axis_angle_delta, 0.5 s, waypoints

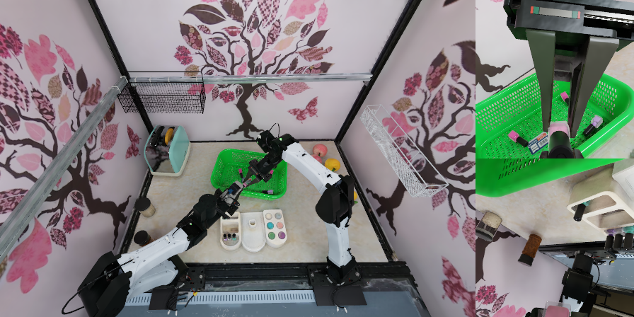R 302 30 216, -27 67 -69, -69 -64 -35, 17. L 266 63 223, 75 -64 -18, -66 -71 -25, 15. Camera -132 65 887, 64 0 -76, -1 -100 -1

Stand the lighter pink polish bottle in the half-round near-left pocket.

right position: -0.1 -0.1 -0.1; rotation: -0.52 -0.42 0.74 0.7; gripper: 3.1
left position: -0.1 0.0 -0.4; rotation: 0.15 0.99 -0.01 0.8; gripper: 0.0
